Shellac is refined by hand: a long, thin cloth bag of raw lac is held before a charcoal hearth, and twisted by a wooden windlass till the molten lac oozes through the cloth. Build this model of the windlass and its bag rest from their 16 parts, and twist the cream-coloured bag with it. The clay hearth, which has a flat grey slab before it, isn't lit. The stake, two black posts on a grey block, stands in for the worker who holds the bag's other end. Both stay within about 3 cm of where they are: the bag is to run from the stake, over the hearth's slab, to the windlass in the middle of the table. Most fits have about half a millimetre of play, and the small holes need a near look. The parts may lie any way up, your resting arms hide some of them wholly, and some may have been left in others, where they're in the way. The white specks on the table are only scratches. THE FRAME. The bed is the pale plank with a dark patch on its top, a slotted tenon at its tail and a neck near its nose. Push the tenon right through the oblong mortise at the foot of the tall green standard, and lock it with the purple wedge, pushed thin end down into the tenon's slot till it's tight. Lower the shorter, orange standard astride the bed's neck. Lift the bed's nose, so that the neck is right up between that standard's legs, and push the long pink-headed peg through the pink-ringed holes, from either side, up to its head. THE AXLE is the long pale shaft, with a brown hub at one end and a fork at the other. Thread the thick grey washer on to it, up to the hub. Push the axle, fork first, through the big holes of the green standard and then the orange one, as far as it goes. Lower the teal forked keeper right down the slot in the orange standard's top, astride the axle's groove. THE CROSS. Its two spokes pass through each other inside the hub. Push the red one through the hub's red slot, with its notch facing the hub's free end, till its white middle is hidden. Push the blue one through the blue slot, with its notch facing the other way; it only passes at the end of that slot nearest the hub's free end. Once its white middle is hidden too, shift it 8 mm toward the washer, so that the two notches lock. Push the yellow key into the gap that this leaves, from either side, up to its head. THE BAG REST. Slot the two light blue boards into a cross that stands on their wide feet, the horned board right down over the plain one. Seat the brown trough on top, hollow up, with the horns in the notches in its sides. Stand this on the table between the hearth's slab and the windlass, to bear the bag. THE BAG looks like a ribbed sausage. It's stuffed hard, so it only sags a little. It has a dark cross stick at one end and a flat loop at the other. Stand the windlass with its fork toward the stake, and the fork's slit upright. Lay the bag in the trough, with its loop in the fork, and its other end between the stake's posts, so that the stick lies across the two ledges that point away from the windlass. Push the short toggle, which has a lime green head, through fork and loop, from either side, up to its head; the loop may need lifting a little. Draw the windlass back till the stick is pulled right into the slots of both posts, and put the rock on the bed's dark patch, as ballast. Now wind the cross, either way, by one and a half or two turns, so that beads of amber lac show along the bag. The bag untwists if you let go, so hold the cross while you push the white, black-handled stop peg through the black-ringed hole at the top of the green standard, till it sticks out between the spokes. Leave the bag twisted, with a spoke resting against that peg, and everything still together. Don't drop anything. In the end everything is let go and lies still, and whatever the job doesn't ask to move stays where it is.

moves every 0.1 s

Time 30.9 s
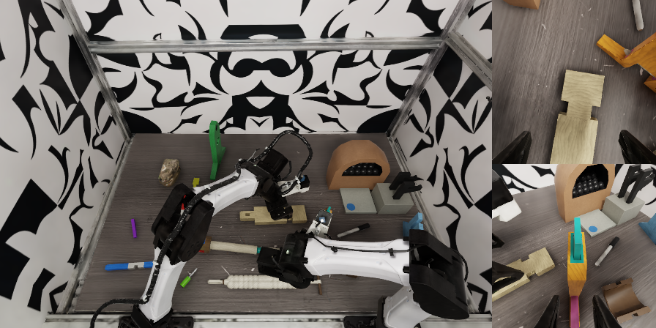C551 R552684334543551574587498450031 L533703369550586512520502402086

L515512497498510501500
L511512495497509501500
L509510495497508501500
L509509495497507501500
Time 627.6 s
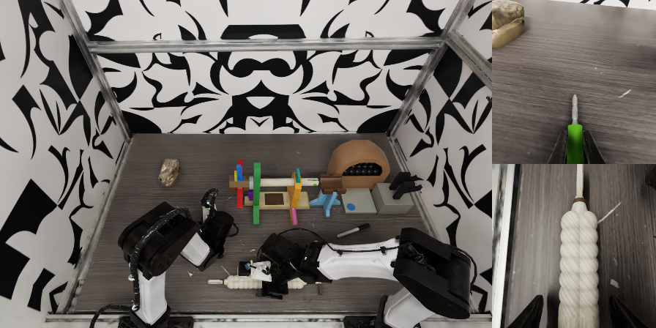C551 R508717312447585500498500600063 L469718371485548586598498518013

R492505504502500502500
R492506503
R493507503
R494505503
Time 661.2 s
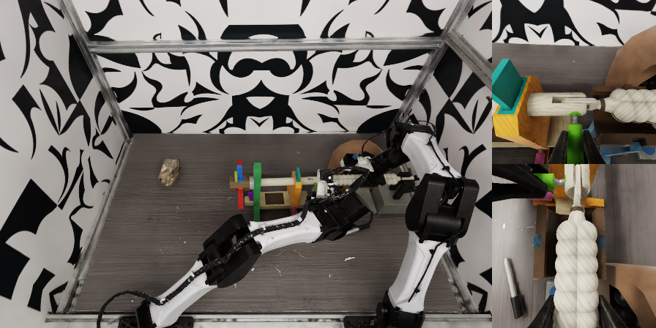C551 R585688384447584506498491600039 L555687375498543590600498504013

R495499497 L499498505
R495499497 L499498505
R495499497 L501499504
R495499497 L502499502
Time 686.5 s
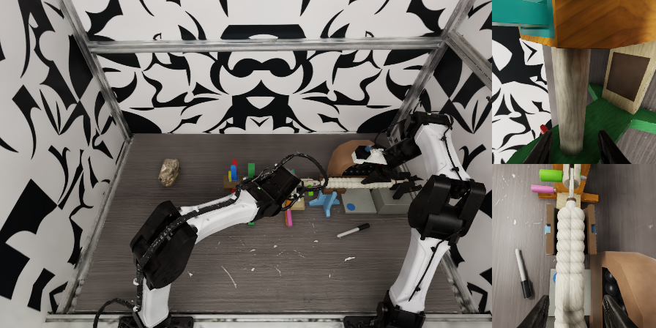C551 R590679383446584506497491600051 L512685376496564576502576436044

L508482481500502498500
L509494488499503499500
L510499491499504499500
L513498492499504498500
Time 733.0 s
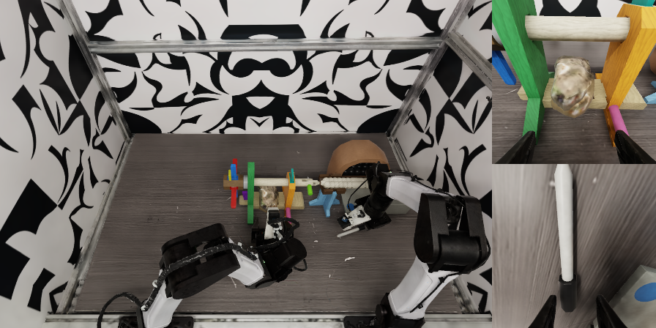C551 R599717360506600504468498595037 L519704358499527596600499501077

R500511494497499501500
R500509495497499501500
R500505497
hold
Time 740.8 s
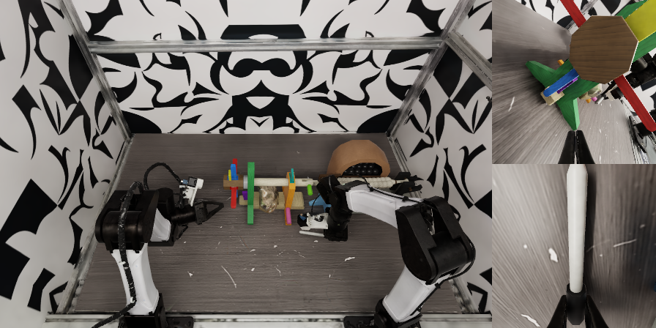C551 R570718349507600498519500598015 L480701368592515537536428441000

hold
R500502500
R499504500
R500507500
R500510499
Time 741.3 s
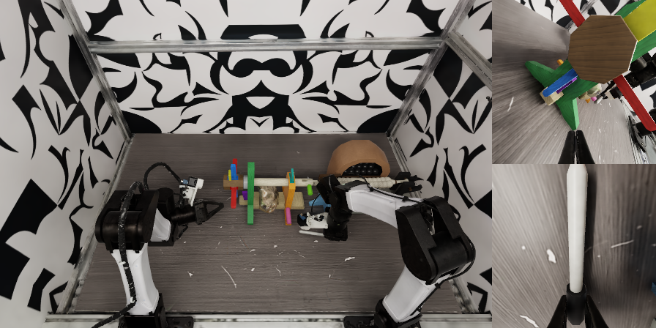C551 R570718349507600499519499598015 L480701368592515537535428441000

R500511498
R501510496
R502510494
R502509493
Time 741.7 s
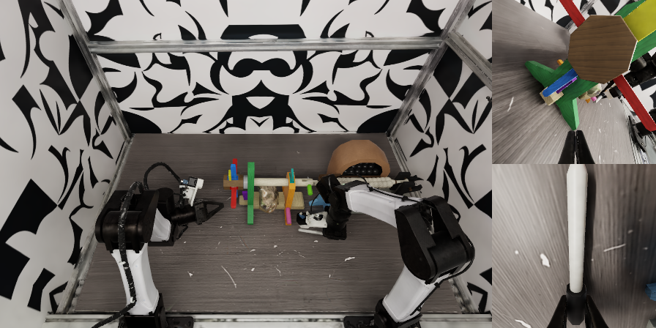C551 R569718351506600501519498598015 L480701368592515537535428441000

R503509493497500498490
R503509492497500498490
R502508493
R502505495
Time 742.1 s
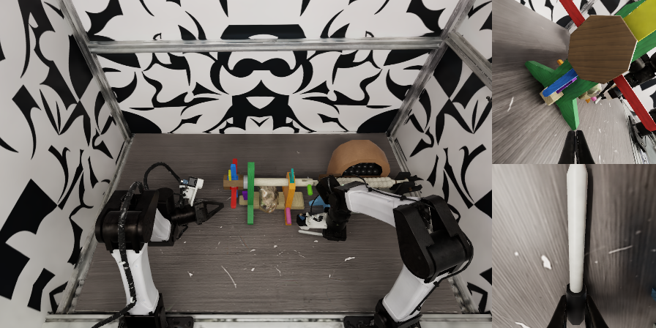C551 R569719350507600500519499598015 L480701368592515537535428441000

R502504495
R502504495
R502504495
R502504495
R502504495
R502504495
R502504495
R502504495
R502504495
R501502498499500499490
R501500501500501500490
R501500501500501500514
R501500501500500500512
R501500501500500500509
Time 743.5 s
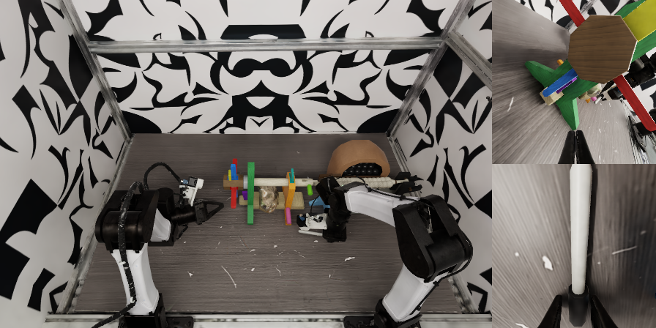C551 R570720350507600499519499598026 L480701368592515537535428441000

R500499502
R500498503
R500498503
R499490502
R498481502
R497467502
R496455503
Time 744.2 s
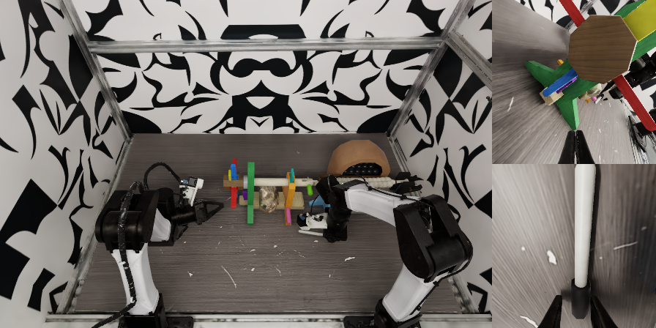C551 R570717349507600498518501598026 L480701368592515537535428441000

R496460503503500501500
R498472500
R500485496
R500490498
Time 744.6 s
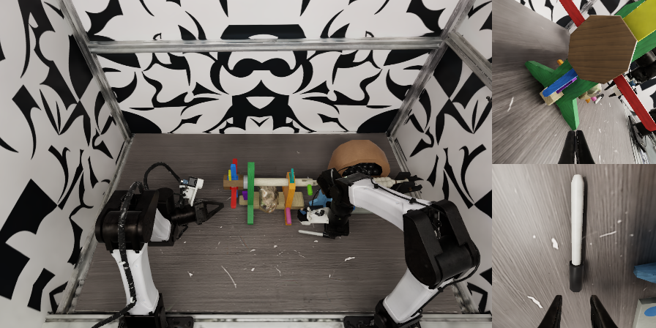C551 R569711350507600499518500598026 L480701368592515537535428441000

R499490500
R498490502
R498490503
R498491504
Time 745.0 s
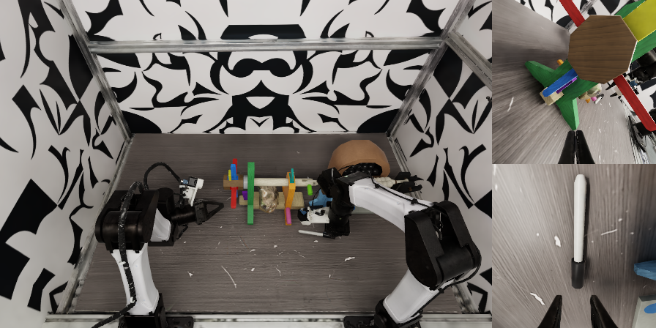C551 R569709350507600499518500598026 L480701368592515537535428441000

R499495503
R500498501
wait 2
R502501500501500504500
R503502500501501508500
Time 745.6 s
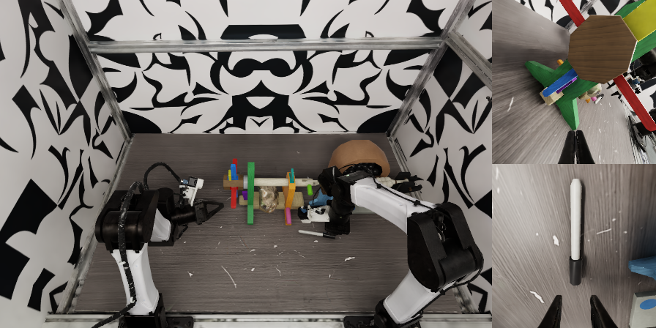C551 R569708350506600501519498598026 L480701368592515537535428441000

R505503499503500515500
R507506498503499521500
R505507497504497526505
R501506500505495528505
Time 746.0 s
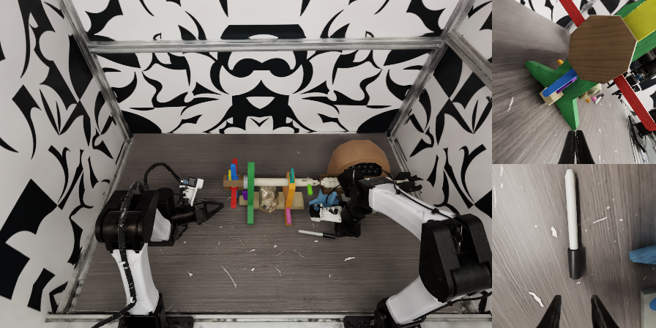C551 R574708349488599503524500597029 L480701368592515537535428441000

R498505501506494530505
R497504501507493530500
R496504500507493531500
R496503499508493531500
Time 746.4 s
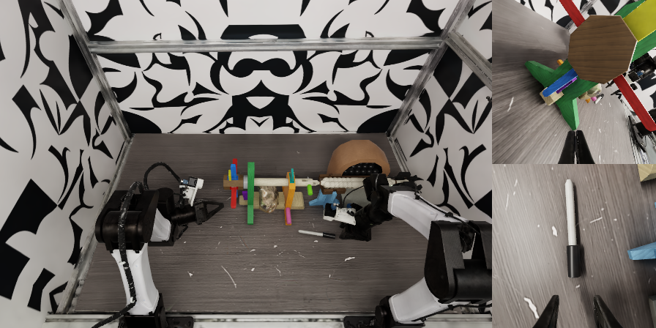C551 R577710349462592508524502597032 L480701368592515537535428441000

R496502499508493532500
R496503498508493532500
R493504497505494524500
R492503495505494523505
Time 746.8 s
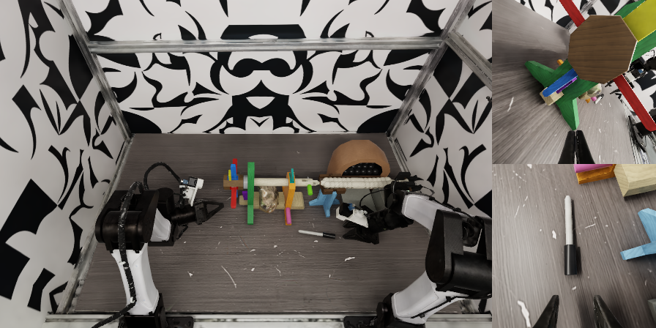C551 R579710350441580512522501598033 L480701368592515537535428441000

R494502495506495524505
R496503494504496522500
R498504493504497523500
R497501492504497525500
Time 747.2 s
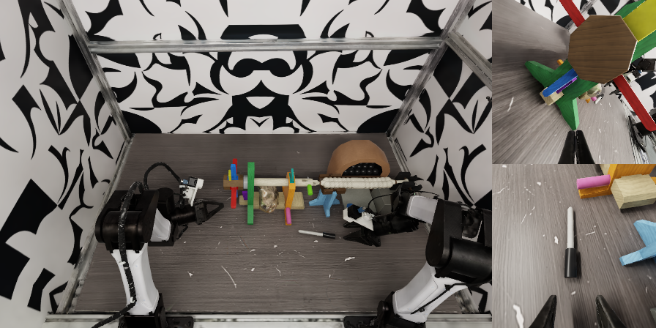C551 R579711349428567514519501598037 L480701368592515537535428441000

R497500493503497522500
R496497495503498516500
R494494497503498511500
R494495497502499508500
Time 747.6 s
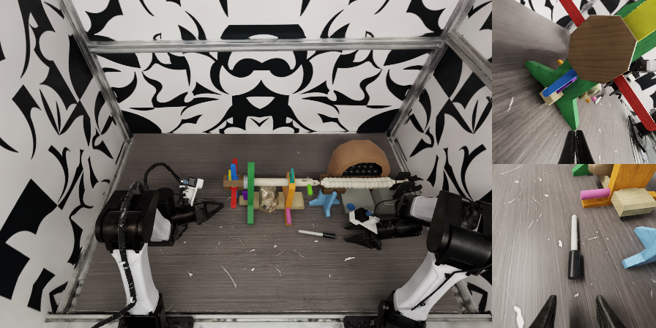C551 R580711349420558514517500599037 L480701368592515537535428441000

R495497497500500506500
R496499497499501506500
R497500497498501505500
R498501497498501503500
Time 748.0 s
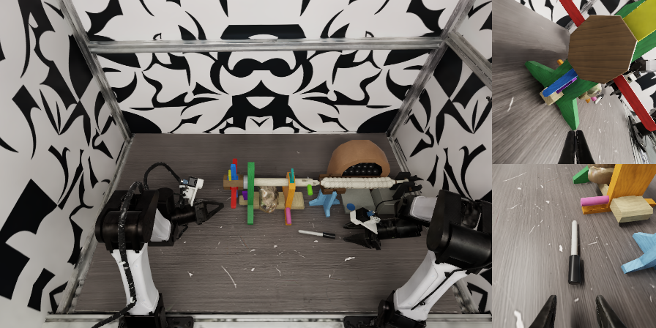C551 R579711349417555514517500599037 L480701368592515537535428441000

R499501497
R499501498
R499501498
R499501498
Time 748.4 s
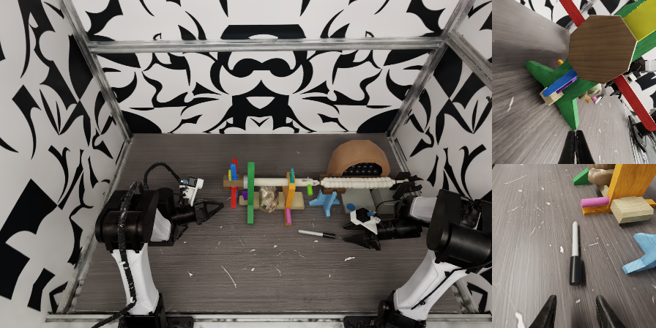C551 R578711348417554514517501598037 L480701368592515537535428441000

hold
hold
hold
hold
hold
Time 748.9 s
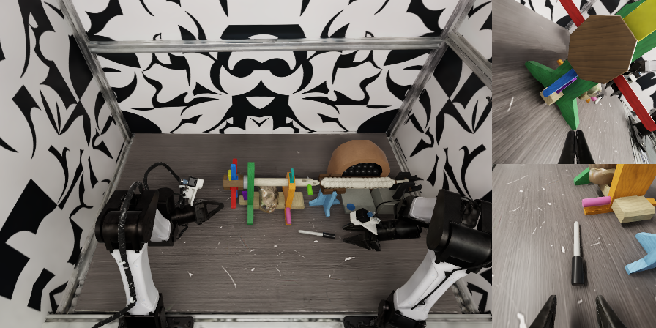C551 R578711348417554514518502598037 L480701368592515537535428441000

R495504502
R490508503501500500500
R484512505
R482513507
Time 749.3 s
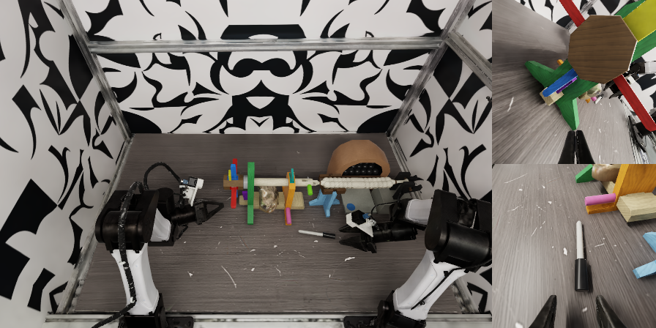C551 R575714347417554513517503598037 L480701368592515537535428441000

R484512510
R488510511503502501500
R491508511503502501500
R492507509502502502500
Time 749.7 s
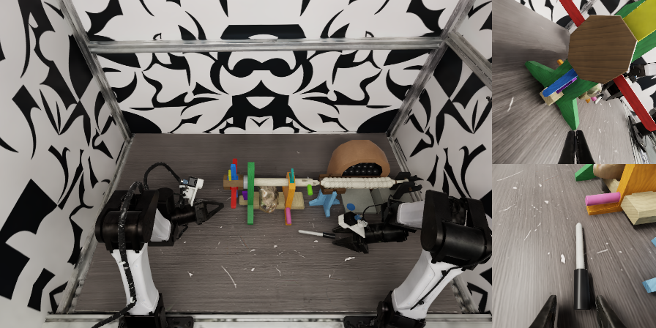C551 R571717348417554514518502598037 L480701368592515537535428441000

R492506508
R491507507
R490507505
R491507505
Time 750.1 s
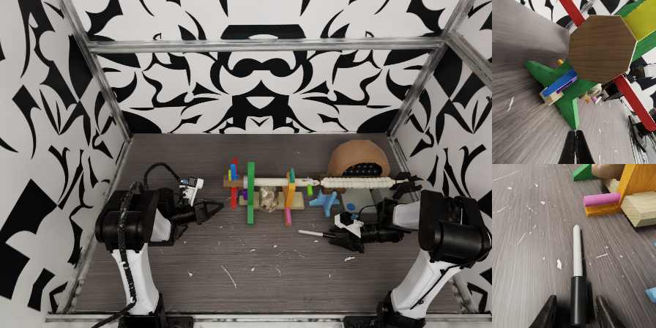C551 R569718349417553515519501598037 L480701368592515537535428441000

R494505505
R497503505
R498502504
R498502502
